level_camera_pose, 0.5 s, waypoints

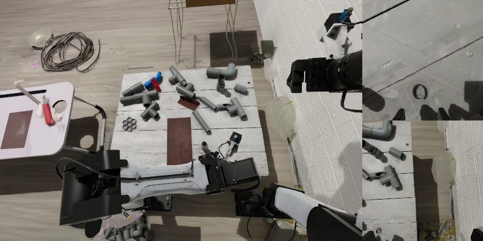R 267 395 260, 1 89 45, 100 1 -5, 95. L 81 653 126, 24 87 42, 88 -1 -48, 34. Camera 700, -10 91 40, 99 11 0
R567599315501589545600501495095 L520663282524587542588499452034

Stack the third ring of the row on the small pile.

L522671285521588543588501453035
